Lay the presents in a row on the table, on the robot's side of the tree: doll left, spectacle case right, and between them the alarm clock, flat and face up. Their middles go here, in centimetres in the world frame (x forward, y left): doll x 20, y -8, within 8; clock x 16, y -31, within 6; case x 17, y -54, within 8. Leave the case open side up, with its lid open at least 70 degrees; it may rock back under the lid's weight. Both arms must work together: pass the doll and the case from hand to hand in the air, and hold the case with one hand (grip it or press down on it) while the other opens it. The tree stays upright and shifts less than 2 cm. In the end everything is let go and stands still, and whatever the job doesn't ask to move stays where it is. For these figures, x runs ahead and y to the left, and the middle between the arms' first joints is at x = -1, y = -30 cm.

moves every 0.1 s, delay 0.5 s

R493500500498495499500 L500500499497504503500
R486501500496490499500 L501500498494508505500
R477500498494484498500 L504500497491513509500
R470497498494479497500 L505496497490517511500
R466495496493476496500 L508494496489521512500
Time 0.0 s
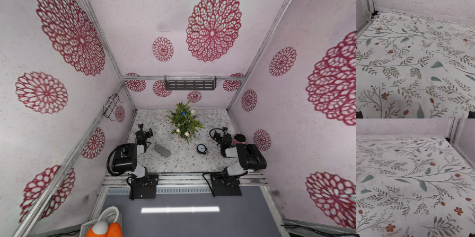C550 R604704378520531593598496480090 L426702384486537592598493518090

R464497495492475496500 L510497493487522513500
R463499492491474496500 L514500490486524513500
R462501489491473496500 L516502487486525513500
R461502484490473496500 L518502485486525513500
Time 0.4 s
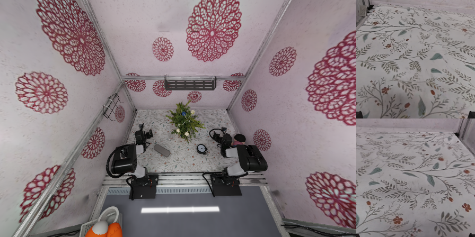C550 R600705377511536593599495491090 L427703383491542590599499511090

R461501481490472495500 L518501483487525512500
R461500477489473495500 L519499483488525512500
R463500475489473495500 L519498482488525512500
R464501470487473495500 L520498480488525512500
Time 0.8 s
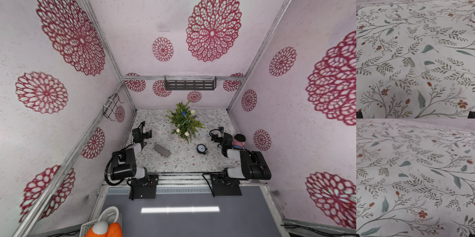C550 R591704375492543590599492513090 L429702381502552586599512490090

R467502466486474494500 L521497479489526511500
R469502462486474494500 L522497478489526511500
R471502458485475493500 L522497477489527511500
R475502454485475493500 L524496477490527510500
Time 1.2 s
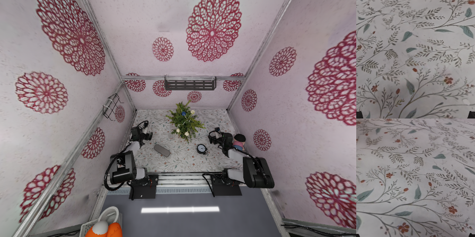C550 R582704370473551582593491536090 L433702377513562577592521467090

R477501452484476492500 L525496476490527510500
R481500449484476492500 L524496475490527510500
R483499446483477492500 L523496474490527510500
R488497443483477491500 L522496474490527510500
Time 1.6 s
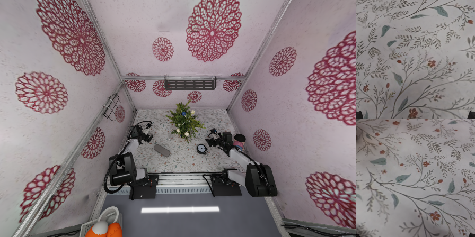C550 R574704362460562567582491557090 L437701373520572566580527446090

R491496440483477491500 L521497473489526510500
R494496454487483494500 L519499473489526510500
R496499468491489497500 L516501473488525511500
R497500480494493499500 L514503473487525512500
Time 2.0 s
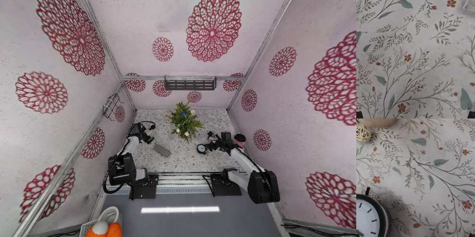C550 R568703350454574549568494573090 L442700368526580554561529427090

R496498487497495500500 L513503473487524512500
R496496491498496501500 L511502473487524512500
R496495493499496501500 L510502473488524512500
R496494496500497501500 L508502473488524512500
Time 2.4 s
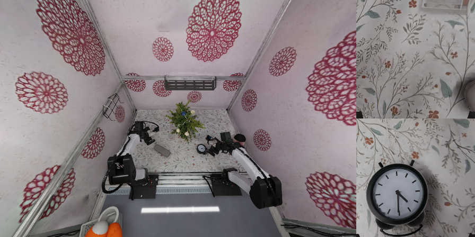C550 R567703338454583532556498583090 L448698363529586542538529412090

R496495498 L508502473487524513500
R497497499 L506501474487524513500
L505500475488523512500
L502500478489518509500
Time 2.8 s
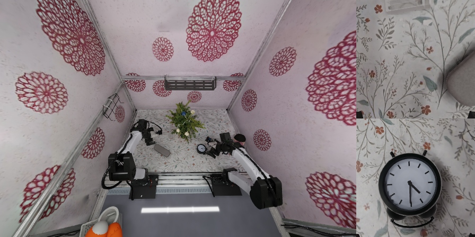C550 R567703336454584529553500585090 L452698358526592529514526404090

L501500479489516509500
L501500480489517509500
L502499481490516509500
L501499480490517510500
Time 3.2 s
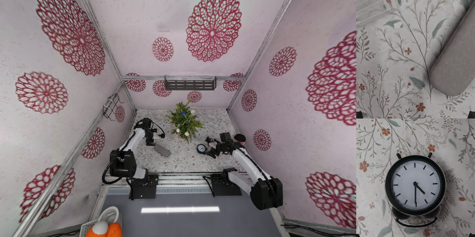C550 R566702335453584528552501586090 L455699354520597516489519402090

L500498479489519511500
L499498481490515509500
L498499484491510506500
L497499485492505504500
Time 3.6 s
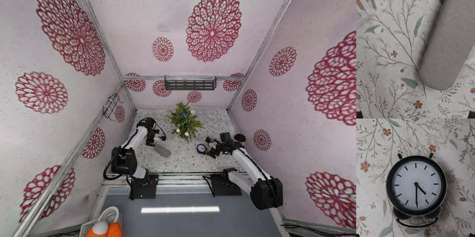C550 R566702335453584528552501586090 L456699352513599509473512405090

L497498487493504503500
L499498488493503502500
L499498488494502501500
L499499489494502501500
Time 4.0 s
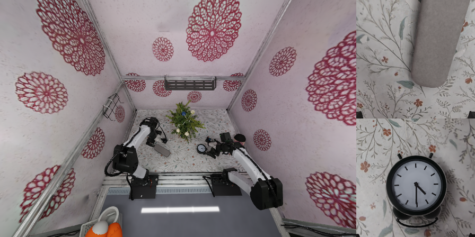C550 R566702335453584528552501586090 L457699350506600504459506409090

L499500491496501501500
L500500494497501500500
L500500497
hold
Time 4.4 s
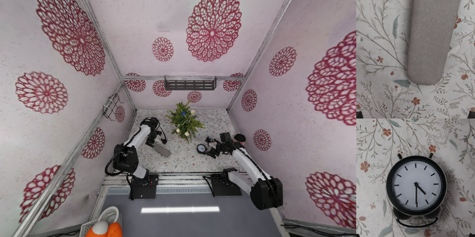C550 R566702335453584528552501586090 L456698349505600501457503410090

hold
hold
hold
hold
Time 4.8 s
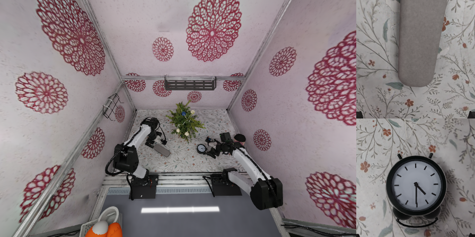C550 R566702335453583528552501586090 L456698346504600497456499410090

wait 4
R495513505499498500500
R490526511499496500500
R489529511499496500500
R490528507 L501515502500501500500
R491521506 L501530502501503500500
R491518506 L500544501500504500500
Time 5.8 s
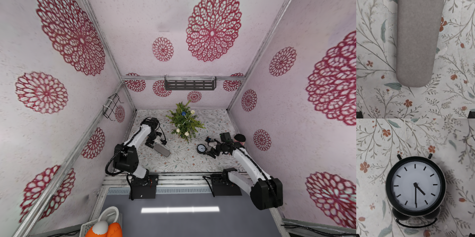C550 R566702336452583528551500586090 L456698346504600497455499410090

R495517503 L499536500500503500500
R495518502 L500531504502503500500
R495519502 L501527505503503500500
R495521501 L501530502
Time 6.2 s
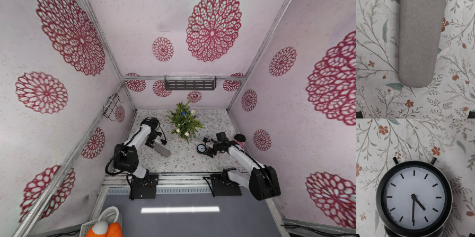C550 R562710339451584525547501588090 L456701347504600498455500411090

R498519500 L500527500
R499517501 L500523501
R499516501 L500518501
R499516499 L500517499
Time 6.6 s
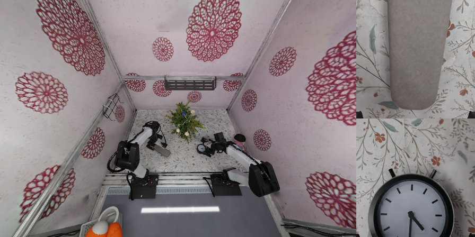C550 R559713341450583525547501588090 L456711346504600497452499412090

R500516498 L500516497
R501515498 L500515496
R501515498 L500514496
R501515497 L499514496
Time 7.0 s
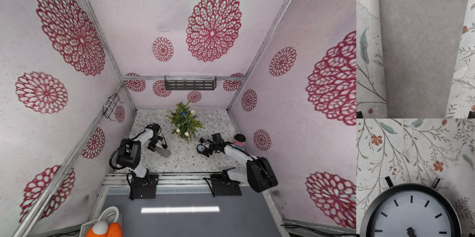C550 R557716342450583526547501588090 L456718347504600497451499413090

R502513497 L499512496
R503511496 L499509495
R504510495 L499507495
R504510494 L499506494
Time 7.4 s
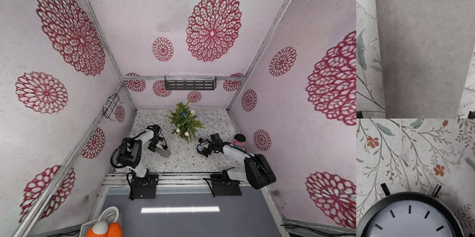C550 R556719343450582526547501588090 L457721347504600498451500413090

R505510494498501498500 L499506493
R505510494498501498493 L499506493498501501493
R504508495498501498493 L498504494499501501493
R503505497499501498486 L498503497499500501486
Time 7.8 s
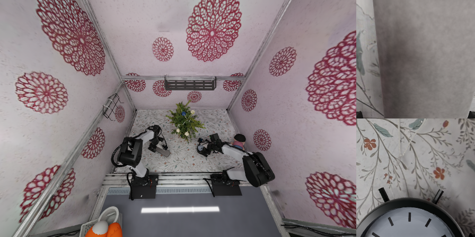C550 R555719344449582526547501588090 L457722348505600499451501413090

R502502499500501499486 L499501499500500500486
R501501499500500499486 L499500501500500500486
R501501499500500499493 L499500501500500500486
R501501499500500499493 L499500500500500500486
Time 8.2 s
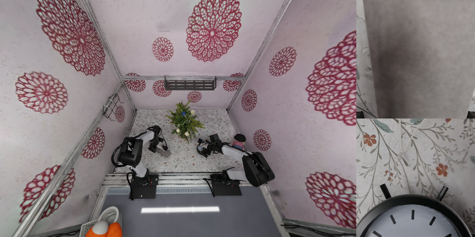C550 R556721342451583525548501588083 L457724346504600497451500413084

R501501499500500499493 L499500500500500500486
R501501499 L499500500500500500486
R501501499 L499500500500500500486
L500500500500500500493
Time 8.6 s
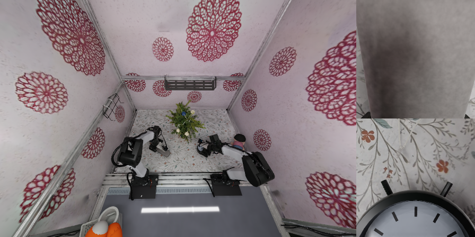C550 R556722342451583526548501588080 L457724346504600497451500413063

L500500500500500500493
R501501499 L500500500500500500493
R501501499
hold
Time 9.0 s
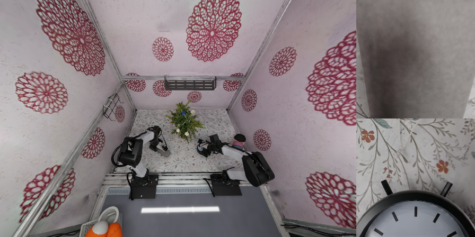C550 R556722342451583526548501588080 L457724346504600497451500413056

hold
R501501498
hold
hold
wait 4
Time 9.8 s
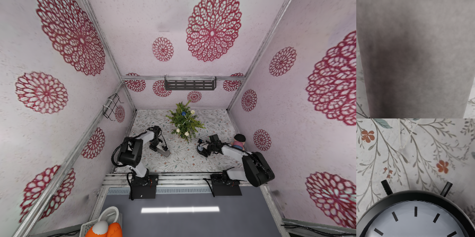C550 R556722342451583526548501588080 L457724346504600497451500413056

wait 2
R508490495
R514479491
R508470484501496502490
R496463482504492506490
R475470483505487508490
R459478485504485510490
R450485487503484511490
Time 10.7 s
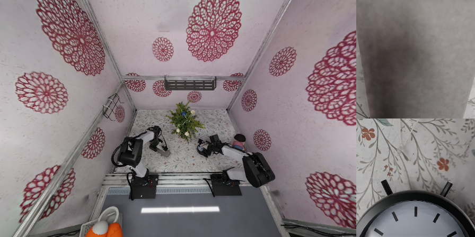C550 R558721340453585525549502587080 L457724346504600497451500413056

R448485491502487511490
R446484495502490511490
R445483498503492510490
R444479502504494509490
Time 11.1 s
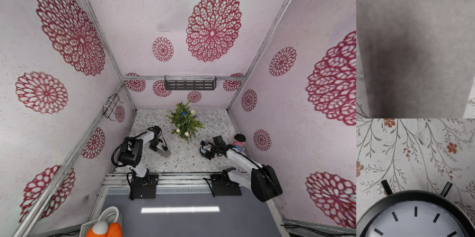C550 R557715333452585522542500591080 L457724346504600497451500413056

R442475507505495509490
R440472510506496509490
R439473509506498508490
R439476507506499507490
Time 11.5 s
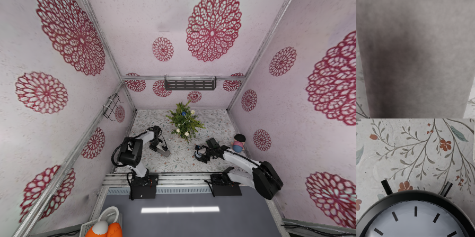C550 R545717325448585510527506596080 L457724346504600497451500413056

R440477506505499506490
R440483506505500506490
R439489507506501505490
R452489508505502506490
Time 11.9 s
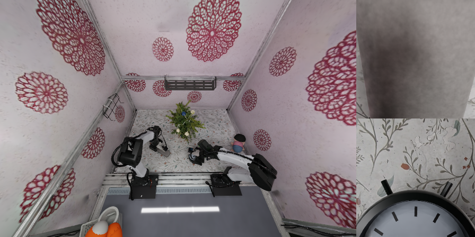C550 R532716321448585505520506598080 L457724346504600497451500413056

R465495510505502508490
R475499513505503510490
R477505512504502511490
R480512509503501509490
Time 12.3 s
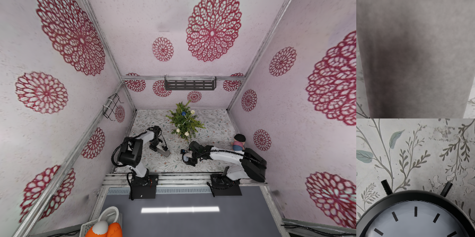C550 R519717319452588505516504599080 L457724346504600497451500413056

R480504509502500509490
R486502506501500506490
R491502503500500504490
R493502501
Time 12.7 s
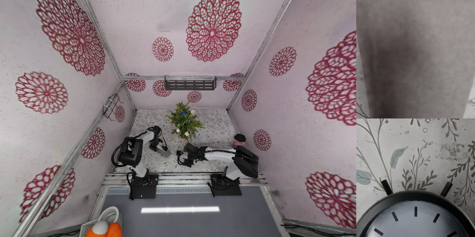C550 R515721319453588507518501598080 L457724346504600497451500413056

R493502501500500502514
R494502501499500502510
R495502502499500502508
R493495502501500504500
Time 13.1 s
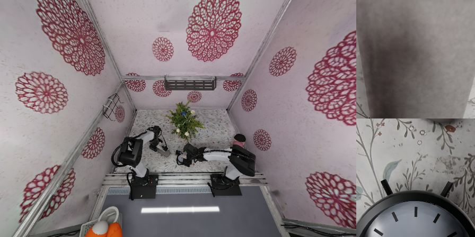C550 R511722321448585510518500598080 L457724346504600497451500413056

R490490502501500505500
R492491502501499504500
R502480500500500503500 L500492500
R510467498 L500485500
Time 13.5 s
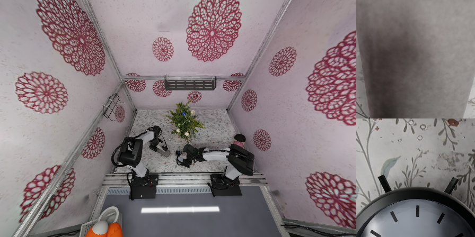C550 R512725321450586509518501598088 L457724346504600497451500413056

R510469497 L500485500
R518460496 L502470499
R527457494 L504455500501499499490
R534456495497497500500 L515453491501494498490
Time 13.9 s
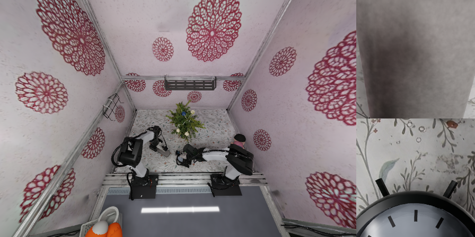C550 R511724321448585509518500598088 L457724346504600497451500413056

R535458497496495503500 L525460480500489496490
R536471495494493502500 L531473468497486495490
R534483491492490504500 L533481464495483493490
R531487488491488508500 L533485462494480492490
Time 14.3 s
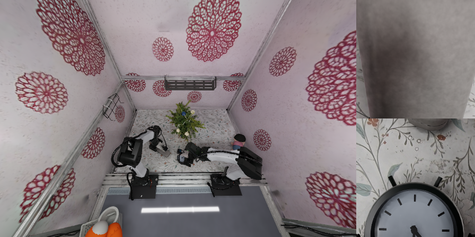C550 R515712321445583511520501598088 L457720346504600495451498413056

R526489487492487511500 L531488464493480492490
R525493482491485513500 L532487465493479492490
R523495479491484514500 L533488465492478492490
R519494479493485514500 L530489468493480492490
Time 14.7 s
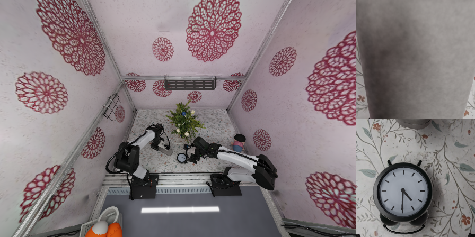C550 R526701323441580509520504598088 L465711341506600498457501410056

R516491476494486516500 L530488467491479492490
R514489475494486519500 L531486466491478492490
R512489477494488517500 L528487470491481492490
R511488476494489519500 L530485469490481492490
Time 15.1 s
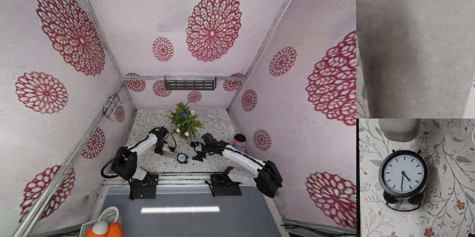C550 R535698324432573500514513598088 L474709331512599494472497404056

R510487474493489520500 L532484470489480492490
R509489475492491518500 L529484474490482493490
R507486476490492518500 L533480474489482492490
R504483475490493518500 L535476478489482492490
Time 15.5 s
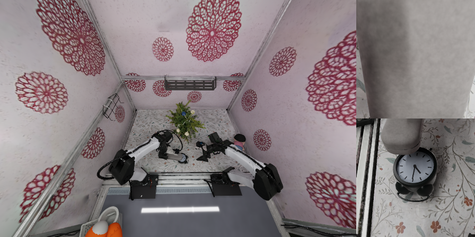C550 R540696322422562493505518598088 L483707321517598489486492401056

R504482477489494518500 L537474480490483492490
R502481479489495516500 L537473484491486491490
R501481482490496513500 L533476489492488492490
R500480486491498511500 L529479492493490493490
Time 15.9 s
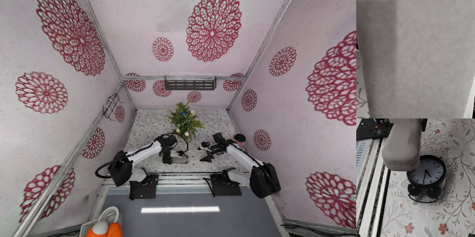C550 R544694319414549486496521598088 L490706312521596482501482402056

R499480490492499509500 L526480494495492494490
R499482492492499508500 L523481495496493493490
R499484493492500507500 L521482497497495493490
R500484494493500506500 L520483497497496493490
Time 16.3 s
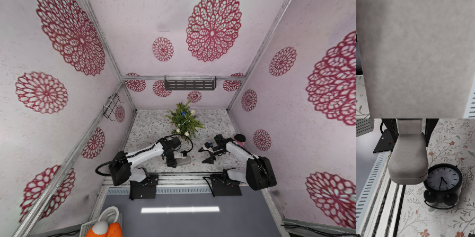C550 R545693315410537478488528595088 L498701306527594477513473405056

R500485494493500506500 L521483498498497493490
R500485494493500506500 L521483498498497493490
R500486494492501505500 L520484498498497493490
R500486495493501504500 L517485499499498493490
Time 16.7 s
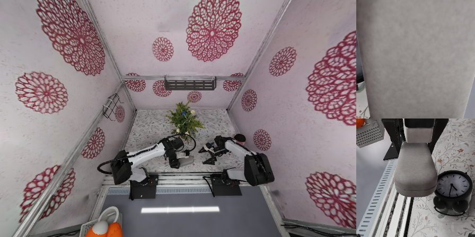C550 R545691313409532475485531594088 L502699304529592475519468407056

R499487496494501504500 L515486500500499493490
R499488497494501503500 L514486501500500493490
R499488497494502503500 L514487502501500493490
R499488497494502503500 L514487502501500493490
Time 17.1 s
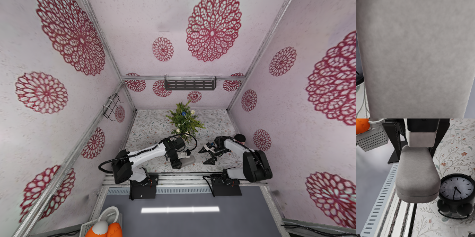C550 R545690313408529473483532593088 L504698303530592473522466409056

R500490497494501502500 L513487502501500493490
R500492497495501501500 L511489501501500494490
R500495497496501500500 L507492501500500496490
R500498497 L504495500
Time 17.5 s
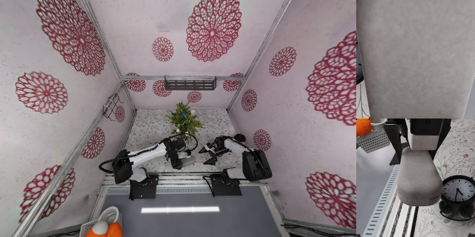C550 R545689312408527473482532593088 L505698302530591472523465409056

L502497500
hold
hold
hold
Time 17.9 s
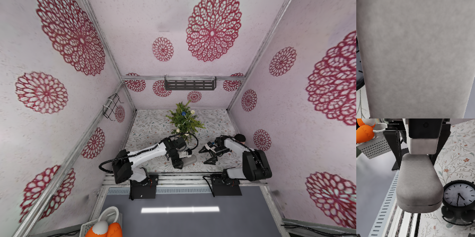C550 R545686312407524473483535592088 L507695302534590472522464409056

R500502499
R500502499
R500502499
R500502500
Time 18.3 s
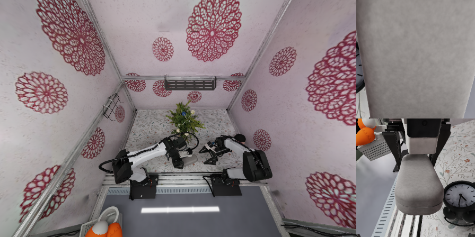C550 R545686312407524474483536592088 L508695302535590472522463409056

R501502500
R491506499501498501500
R482510497501497501500
R477511497501497502500
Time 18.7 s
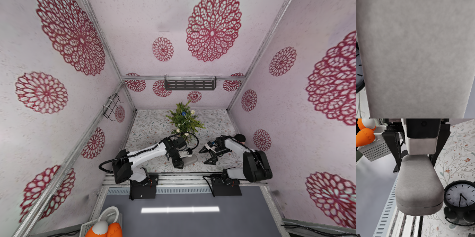C550 R545686312407524474484537591088 L508695302535590472522463409056

R479507503502499502500
R481503509
R483501510
R485499508
R486498507501501502500
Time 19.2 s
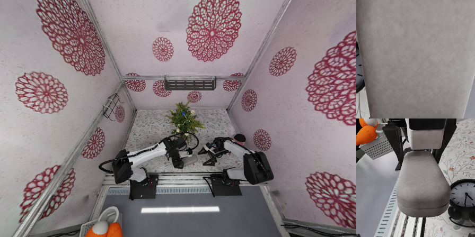C550 R542689308408525470480537591088 L508695302535590472522463409056

R486498507502501502500
R487498505502501502500
R487498505503501502500
R490497507504501502500
